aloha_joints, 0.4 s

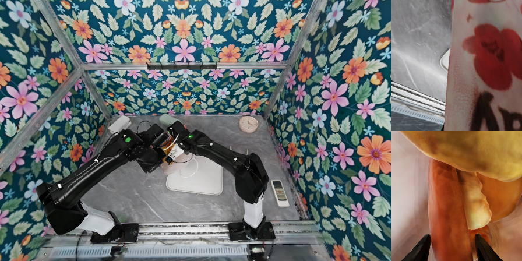R joints 46 108 95 -41 18 -101, 375 12 188, 59 18 -79, 45 74 50, 54. L joints -45 85 92 -81 -4 -85, 223 99 246, 23 -13 -96, 61 -75 25, 6. Camera -115 -55 884, 63 -1 -77, -1 -100 0
[-0.785, 1.487, 1.608, -1.413, -0.061, -1.476, 0.06, 0.794, 1.891, 1.653, -0.723, 0.317, -1.758, 0.58]

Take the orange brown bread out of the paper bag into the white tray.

[-0.784, 1.487, 1.608, -1.414, -0.061, -1.475, 0.00, 0.793, 1.905, 1.667, -0.752, 0.335, -1.743, 0.59]
